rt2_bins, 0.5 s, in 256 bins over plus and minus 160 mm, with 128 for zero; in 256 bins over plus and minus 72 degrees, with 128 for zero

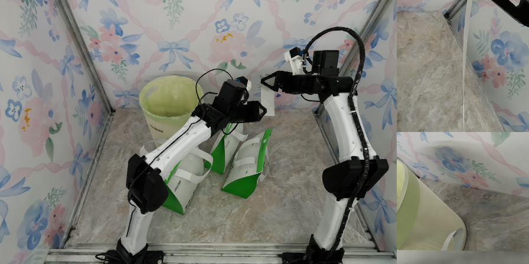R 517 -173 388, 61 66 -44, 46 -75 -48, 87. L 415 -115 340, 50 -75 -44, -45 -65 61, 45. Camera -143 84 899, 64 1 -77, 1 -100 0

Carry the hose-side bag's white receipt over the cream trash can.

0 128 128 128 128 128 128 22 136 115 117 129 129 128 128
